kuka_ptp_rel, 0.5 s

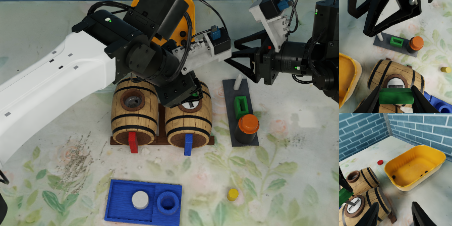R joints 7 103 65 3 -53 -15, 438 -123 173, 40 84 -35, 83 -50 -23, 47. L joints -37 114 101 -48 18 28, 358 -37 171, 18 -54 -82, -94 -34 1, 44. Camera 11 4 730, 46 0 -89, 0 -100 0

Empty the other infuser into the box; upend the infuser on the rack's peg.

R: GRIP(47.8)
L: PTP_REL {A1 0.09, A2 0.02, A3 -0.14, A4 -0.29, A5 0.09, A6 -0.15}
L: GRIP(0.0)
